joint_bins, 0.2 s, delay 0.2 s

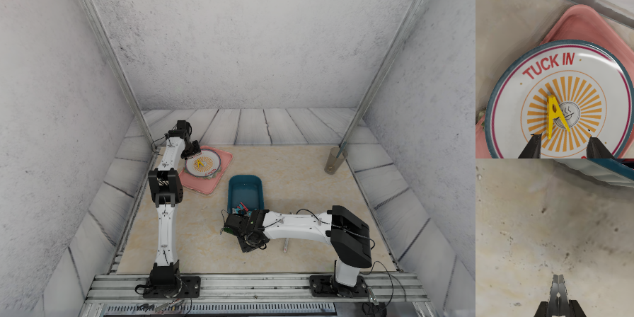R joints 70 105 73 -54 9 48, 142 11 65, 17 1 -99, 35 -94 5, 18. L joints 1 147 144 -62 7 -19, 588 289 104, 42 -13 -90, 26 -93 26, 34. Camera -139 59 879, 67 0 -74, 0 -100 -1

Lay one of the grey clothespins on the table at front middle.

128 132 123 136 129 129 29 121 107 90 142 122 117 55
